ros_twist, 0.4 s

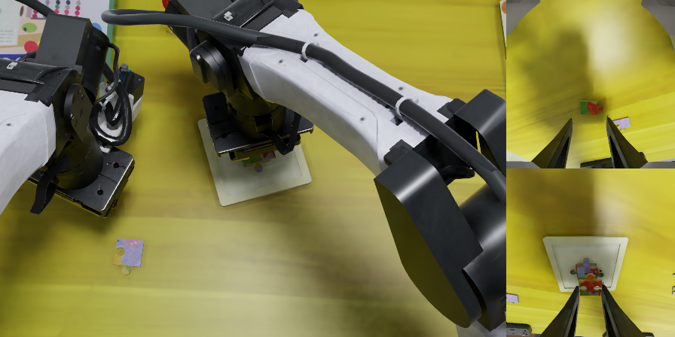R 289 5 42, -3 -3 -100, 26 -97 2, 28. L 241 189 36, -1 0 -100, -44 -90 0, 45. Camera 1 0 853, 31 1 -95, 0 -100 -2

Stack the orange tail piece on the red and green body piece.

right_twist: {linear: {x: -0.001, y: -0.001, z: -0.001}, angular: {x: 0.00, y: 0.00, z: 0.01}}
right_gripper: {position: 0.023}
left_twist: {linear: {x: 0.000, y: 0.000, z: 0.000}, angular: {x: 0.00, y: 0.00, z: 0.00}}
left_gripper: {position: 0.046}
